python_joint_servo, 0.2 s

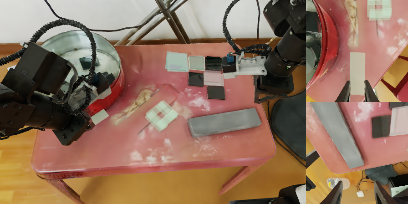R joints 3 92 74 -73 0 -70, 277 -296 132, -2 0 -100, 96 -28 -2, 51. L joints -34 74 48 -42 9 17, 224 128 112, 23 -34 -91, -80 -60 2, 22. Camera 10 3 582, 48 -6 -87, -7 -100 3
right.servo_j([0.055, 1.610, 1.290, -1.270, 0.005, -1.227])
right.gripper.move(0.051)
left.servo_j([-0.589, 1.292, 0.846, -0.727, 0.157, 0.292])
left.gripper.move(0.022)

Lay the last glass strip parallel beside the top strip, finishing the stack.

right.servo_j([0.004, 1.583, 1.326, -1.319, 0.005, -1.141])
left.servo_j([-0.689, 1.428, 0.905, -0.589, 0.089, 0.165])
left.gripper.move(0.016)
